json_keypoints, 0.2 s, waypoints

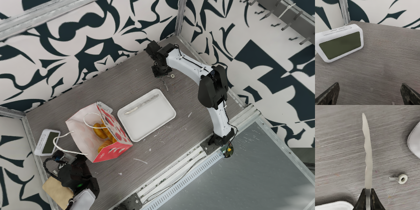R 492 -253 65, 21 -8 -98, -20 -98 3, 8. L 380 357 68, 90 19 -40, 22 -98 3, 92. Camera 149 -1 750, 26 -18 -95, -56 -83 0
{"right": {"points": [467.6, -243.7, 182.4, 495.2, -239.1, 64.9, 489.5, -266.3, 65.8]}, "left": {"points": [272.7, 334.3, 115.2, 392.8, 302.6, 69.2, 368.2, 411.8, 66.0]}}

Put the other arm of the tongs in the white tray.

{"right": {"points": [450.0, -219.0, 194.6, 479.1, -206.7, 78.3, 480.5, -228.9, 78.4]}, "left": {"points": [272.7, 334.3, 115.2, 392.8, 302.6, 69.3, 368.2, 411.8, 66.1]}}
